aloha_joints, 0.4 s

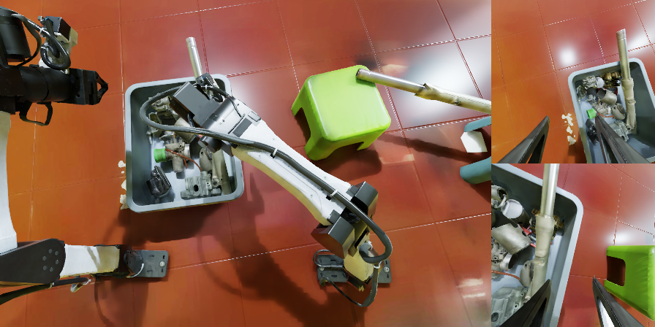R joints 52 125 125 -70 27 21, 363 32 193, 54 -3 -84, 36 -89 27, 56. L joints 6 94 108 -72 6 9, 391 333 299, 53 -4 -85, -9 -100 -1, 63. Camera 90 -24 784, 26 2 -97, 2 -100 -2
[0.097, 1.644, 1.877, -1.254, 0.101, 0.163, 0.69, 0.905, 2.181, 2.181, -1.226, 0.476, 0.372, 0.61]

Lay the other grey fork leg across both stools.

[0.097, 1.644, 1.877, -1.254, 0.101, 0.163, 0.70, 1.023, 2.342, 2.240, -1.124, 0.554, 0.663, 0.59]
